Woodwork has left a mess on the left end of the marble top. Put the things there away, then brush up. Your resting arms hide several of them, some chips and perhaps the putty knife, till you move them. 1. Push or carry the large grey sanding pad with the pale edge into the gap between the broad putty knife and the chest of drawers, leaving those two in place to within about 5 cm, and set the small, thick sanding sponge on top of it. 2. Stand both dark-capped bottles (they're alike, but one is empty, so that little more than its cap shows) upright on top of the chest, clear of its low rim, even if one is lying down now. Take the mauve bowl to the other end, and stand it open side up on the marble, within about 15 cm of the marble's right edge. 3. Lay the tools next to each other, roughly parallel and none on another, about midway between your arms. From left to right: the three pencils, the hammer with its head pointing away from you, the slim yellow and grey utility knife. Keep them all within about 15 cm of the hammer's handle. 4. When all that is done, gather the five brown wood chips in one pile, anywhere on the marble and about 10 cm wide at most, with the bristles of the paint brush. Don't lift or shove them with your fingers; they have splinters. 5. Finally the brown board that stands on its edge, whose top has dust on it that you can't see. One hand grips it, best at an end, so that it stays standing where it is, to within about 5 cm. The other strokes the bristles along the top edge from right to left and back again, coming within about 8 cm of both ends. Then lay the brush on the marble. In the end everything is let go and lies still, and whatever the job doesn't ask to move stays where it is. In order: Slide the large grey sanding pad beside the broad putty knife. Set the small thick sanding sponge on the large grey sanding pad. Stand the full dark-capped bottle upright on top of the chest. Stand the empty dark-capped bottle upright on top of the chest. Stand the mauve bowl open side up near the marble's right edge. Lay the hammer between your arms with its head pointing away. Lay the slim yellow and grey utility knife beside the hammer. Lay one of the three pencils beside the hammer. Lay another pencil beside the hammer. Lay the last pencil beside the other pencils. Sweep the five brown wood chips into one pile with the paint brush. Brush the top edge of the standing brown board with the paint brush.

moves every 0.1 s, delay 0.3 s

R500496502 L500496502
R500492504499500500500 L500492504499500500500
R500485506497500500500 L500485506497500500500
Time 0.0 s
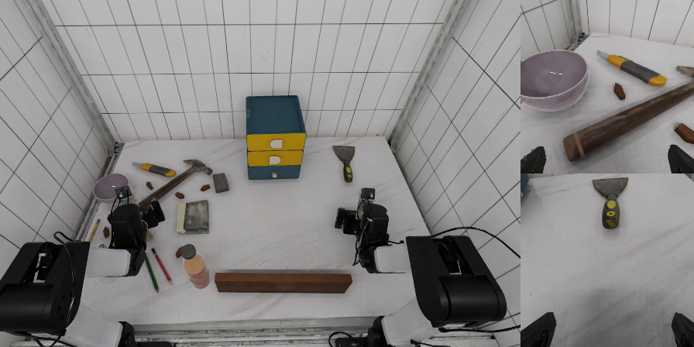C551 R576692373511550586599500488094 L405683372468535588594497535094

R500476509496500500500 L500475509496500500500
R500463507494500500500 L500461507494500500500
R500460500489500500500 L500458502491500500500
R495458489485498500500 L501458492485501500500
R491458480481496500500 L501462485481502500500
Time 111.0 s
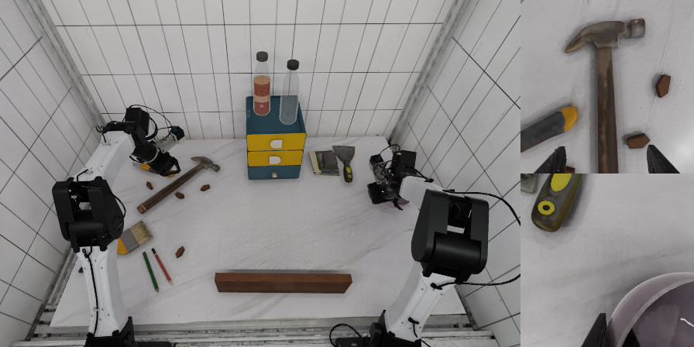C551 R598693392506585553597483517012 L426678406529589535573504431062

R498514491495500502490 L498509495497500501500
R498514491495500502490 L498508495497500501500
R498514491495500502490 L499508495497500501500
R500503492496500502514 L498515498497499501500
R501492493497500501508 L499521501497498501500
R501490493497500501523 L501534505497498501494
R501482497500500501514 L502546509497497501494
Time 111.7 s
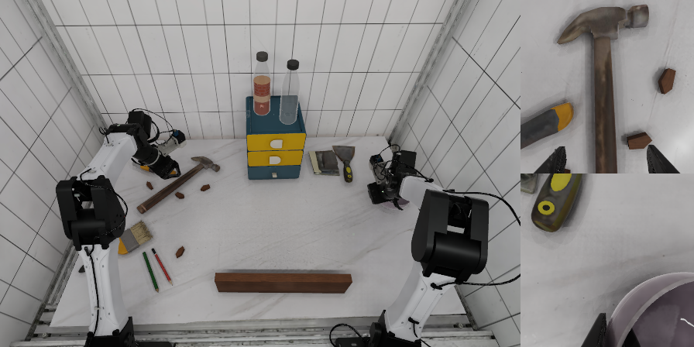C551 R598693392506585553597483517013 L425681405528590532573502431062

R501476497501500501510 L503551509497497500500
R501470496 L505548508498497500500
R499463491 L505536507
R498455487503500500500 L504525507
R499455488504500500500 L502519505
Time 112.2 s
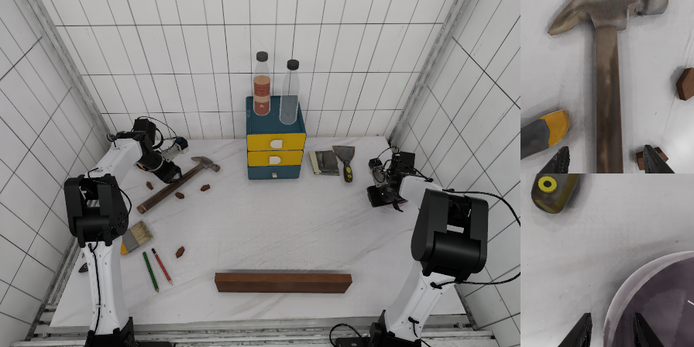C551 R597695388504589546597487518036 L426695408527591530573501432056

R500460490504500500500 L501520503
R501470494504500500500 L502523500
R502475497504500500500 L502524499498498500500
R502477500504500500500 L502525498497498500500
R503476501505500499500 L502524499497498500500
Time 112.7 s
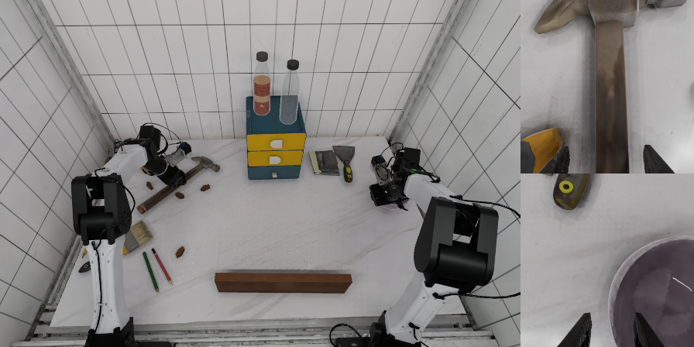C551 R595688384503589546598487518036 L426699410527591533574503432056

R503476502505500499500 L502520499498498500460
R504475503506500499500 L502517498498498500460
R504475503506500499500 L501517497497498500463
R504475503506500499500 L499517497497498502474
R503475503506500499500 L499517498497498502474
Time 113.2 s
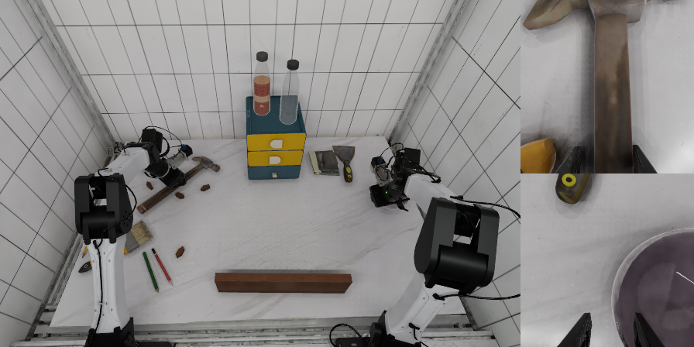C551 R595689383503589545598488518036 L427702410528590533574502432027

R503475503506500499500 L499517498497498501474
R503477503505500499500 L499517498497498501490
R503482503504500499500 L499517498497498501490
R503483503504500499500 L499517498497498501490
R504483504504500499500 L499517498497498501490
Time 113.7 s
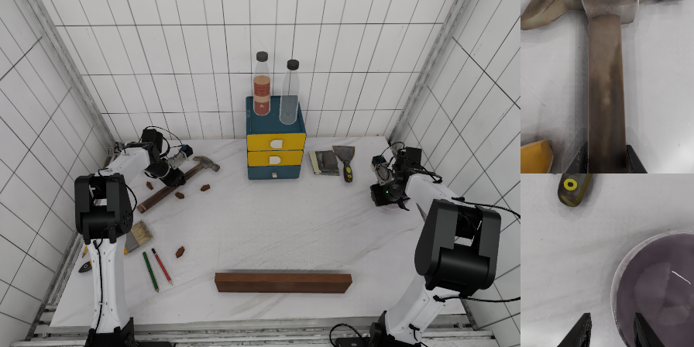C551 R595687383503589546598487518036 L427702410528590533574502432027

R504483504505500499500 L499516498498498501490
R504483504504500499500 L499516498498498501490
R504483504505500499500 L498501498
R503483504505500499500 L498487499500498501490
R503483504505500499500 L497474498499498501490
R503483504505500499500 L497461497
R503483504505500499500 L496454496498498501490
R503483504505500499500 L497448497
R503484504504500499500 L500448501
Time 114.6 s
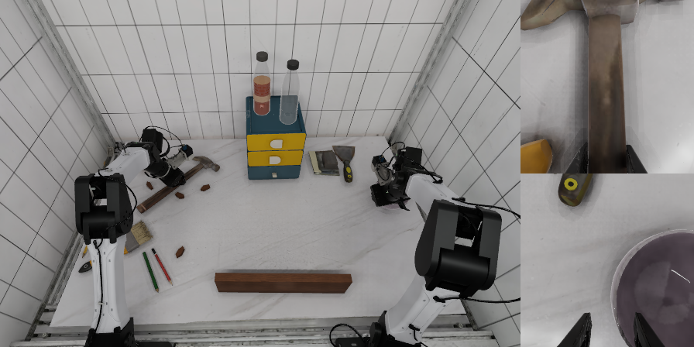C551 R595687383503589546598487518036 L426700409526592529574500433027

R503489504 L501450505505500498490
R502494503 L502456506506500497490
R501498501 L502461507507500497490
L503467507507500497490
L503468507507500497490
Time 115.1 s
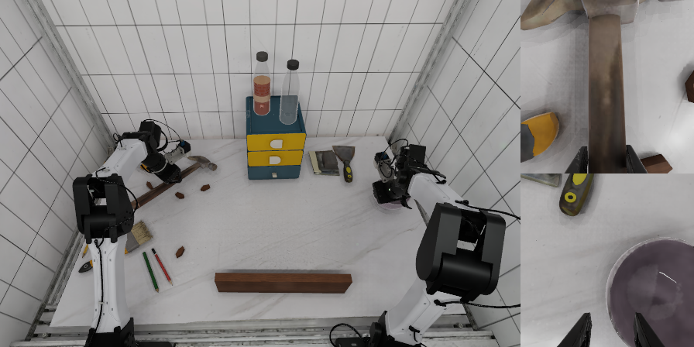C551 R596683384504587549598486517036 L425694407524594525575498434027

L503467509508500497490
L503467510508500497490
L503467511509500497490
L503467511509500497490
L502466511509500497490
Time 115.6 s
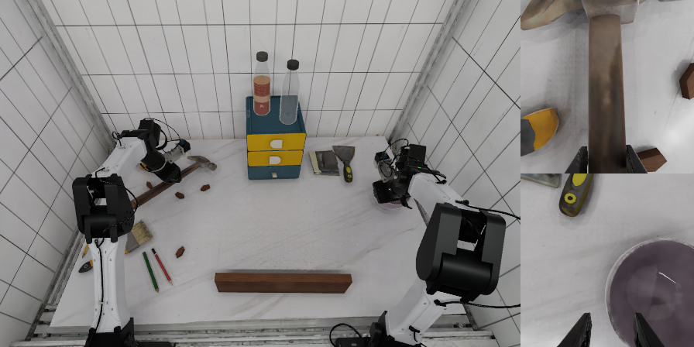C551 R596683384504587549598486517036 L425694406524594523575497434027

L502466511509500497490
L503466511509500497490
L503466511509500497490
L507453506510499497490
L511441501511498496490
L518427481510496497490
L525412462509495497490
L529397439510493497490
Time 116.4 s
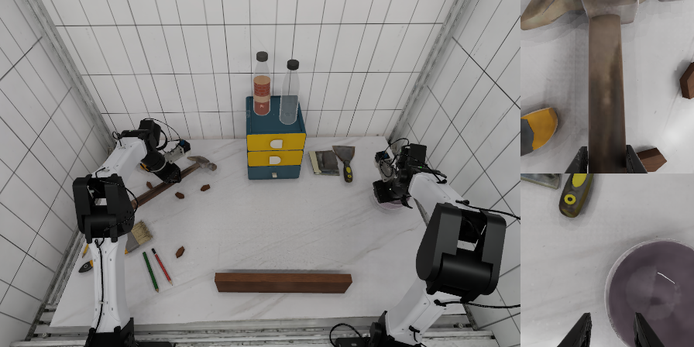C551 R596682384504587549598486517036 L426694405524595522576496435027

L531388429513492497490
L533404423512487498490
L535427423510482498490
L551465451507475498490
L566494479505470498490
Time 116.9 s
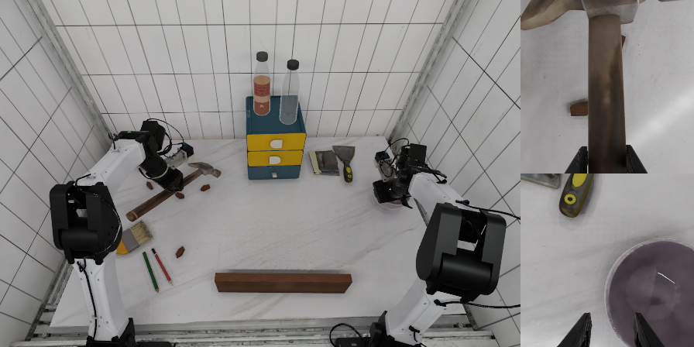C551 R596682384504587549598486517036 L436674381521595522580497440027

L580511511507466498490
L586518528511463497490
L587520530515462495490
L588513528519462493490
L580501522522466490490
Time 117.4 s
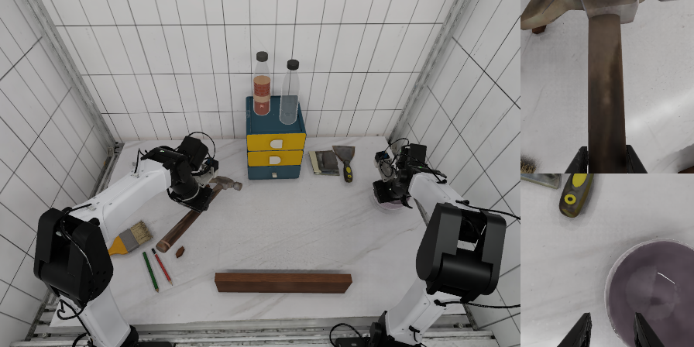C551 R596682384504587549598486517036 L464679364508598520592500460027

L572494519523469488490
L548494520520475488490
L529496521518481490490
L513494522514487492490
L504493520511491494490
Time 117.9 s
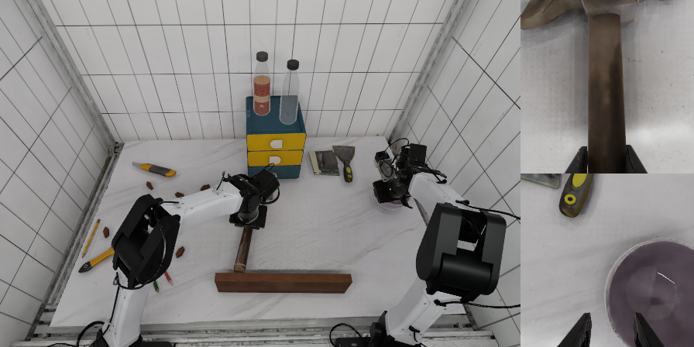C551 R596682384504587549598486517036 L496698363500595531599503489027

L501493515508494496490
L499494512507495497490
L499496510506496498490
L498498509505497498490
L496492507504497499490
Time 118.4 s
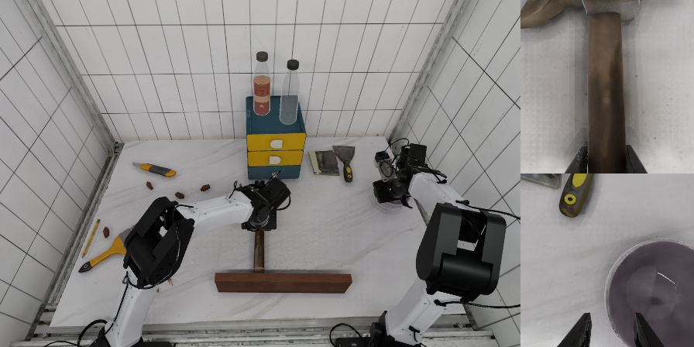C551 R596682384504587549598486517036 L499701366502592539600499498027

L494487505503498500490
L494483505503498500520
L494479505503498500520
L493461501503497500518
L492443498503497500500
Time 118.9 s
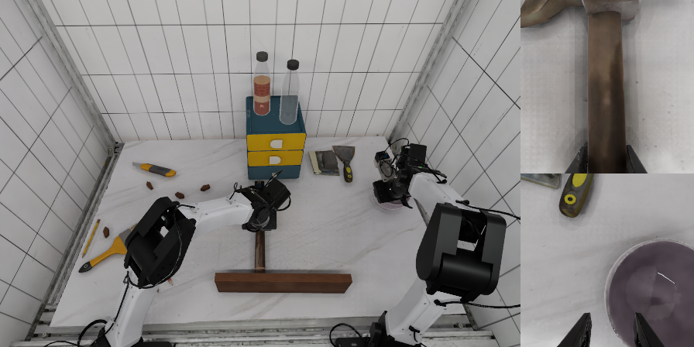C551 R596682384504587549598486517036 L499702367502592540600498499028

L476433522505488499505
L459429546508478497500
L436440566510469497508
L417456573509464498505
L408473566508463500508
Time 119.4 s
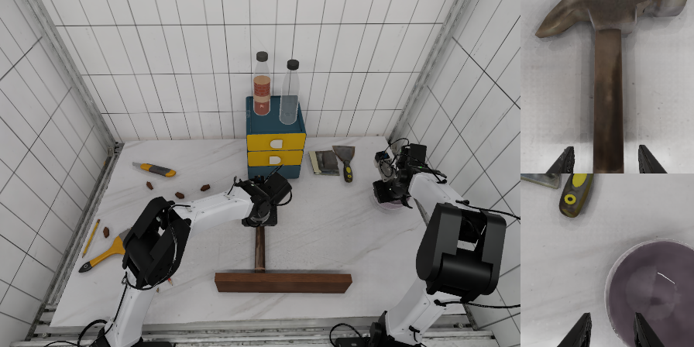C551 R596682384504587549598486517036 L496688375500590543599495509052

L410485559506465501505
L409490549505466502508
L408487546506466502505
L402483539508466502507
L399481534509466502500
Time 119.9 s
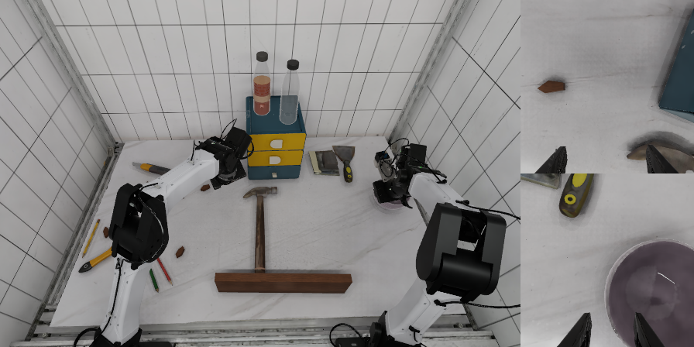C551 R596682384504587549598486517036 L465680401484586549587489549063

L400486523507467503500
L404491517506469503500
L422505509503476504500
L438515503500482505500
L462517501500489504500
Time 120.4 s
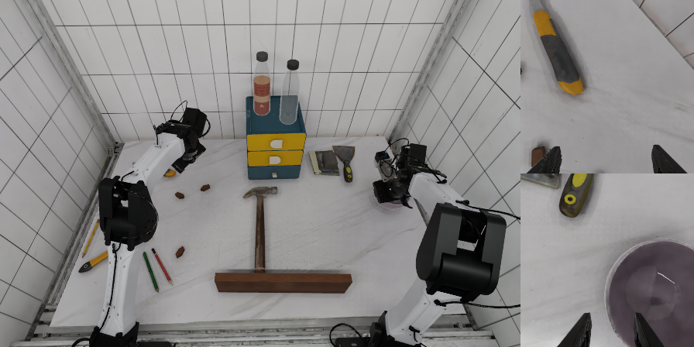C551 R596682384504587549598486517036 L427677417463581546558481579069

L480514503501494503500
L491504502502497503500
L494499501502498503500
L494497499501498503500
L494497498500498503500
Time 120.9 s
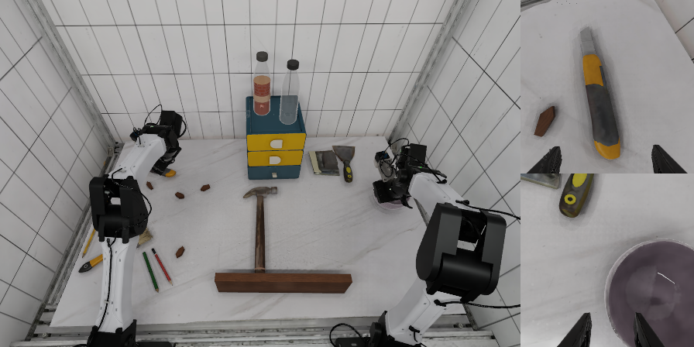C551 R596682384504587549598486517036 L411684418456580540547483587069

L494497497500498503500
L494497497500498502500
L494497497500498502500
L494497497500498502500
L494497497500498502500
L494497497500498503500
L495497497
L496496498
L496496498
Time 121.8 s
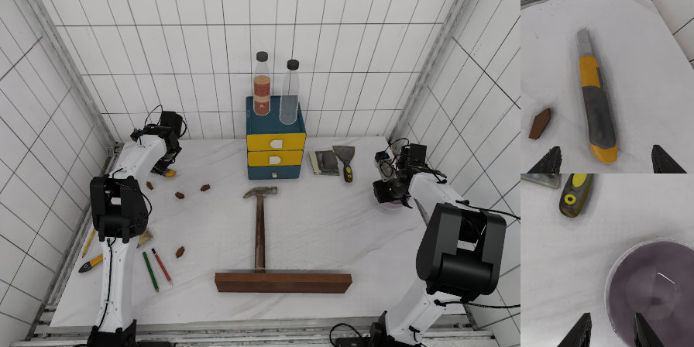C551 R596682384504587549598486517036 L411684419455580540546482587069

L497496498
L497496498
L497496499
L497496499
L497495499
L498495499
L498495499
L497495499
L497496499
L497495499
L498495499
L498495499
L496507499498499501500
L494519500495499501500
L492532503494499501500
L492538505493500501500
L491534507495500501500
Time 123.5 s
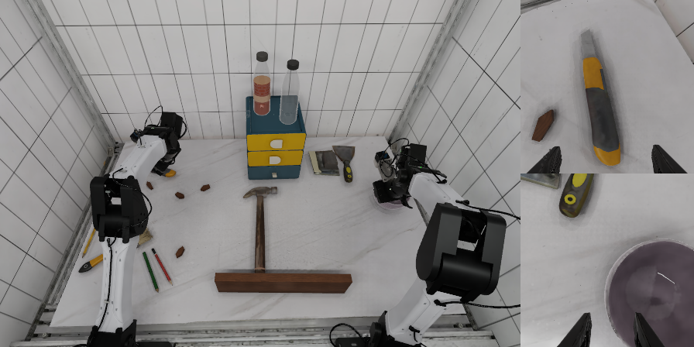C551 R596682384504587549598486517036 L411687419454580538546485588069

L489526511
L491514509
L494507506
L494511503
L495515500
